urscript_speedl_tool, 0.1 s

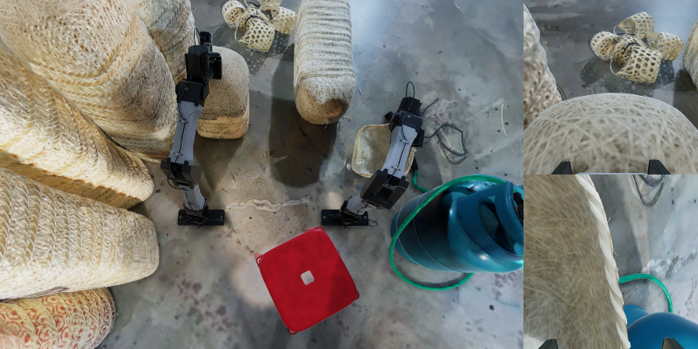R 579 1010 465, 62 78 -2, 75 -60 -27, 65. L -178 826 717, 8 44 89, 99 3 -11, 49. Camera 1237, 0 95 32, 100 0 0

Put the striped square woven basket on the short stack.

speedl(in_tool([-0.003, -0.003, -0.001, 0.00, 0.00, 0.00]), a=5) # right
rq_move(77) # right
speedl(in_tool([0.000, -0.004, -0.004, 0.00, 0.00, 0.00]), a=5) # left
rq_move(239) # left
